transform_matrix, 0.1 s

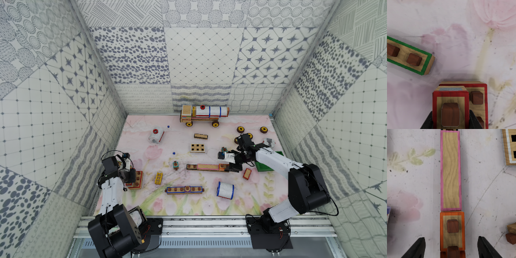R 286 -132 78, 11 52 -85, 99 -9 8, 55. L 237 396 67, 49 2 -87, 6 -100 1, 31. Camera -112 59 894, 63 -1 -78, -1 -100 0
right matrix: 0.034 0.993 0.109 0.286 0.851 -0.086 0.517 -0.132 0.523 0.076 -0.849 0.078; gripper: 0.055
left matrix: 0.870 0.060 0.490 0.237 0.058 -0.998 0.019 0.396 0.490 0.012 -0.871 0.067; gripper: 0.031

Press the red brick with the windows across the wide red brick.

right matrix: 0.033 0.993 0.109 0.286 0.851 -0.085 0.518 -0.132 0.524 0.075 -0.848 0.078
left matrix: 0.875 0.060 0.481 0.235 0.058 -0.998 0.019 0.395 0.481 0.011 -0.877 0.065; gripper: 0.000
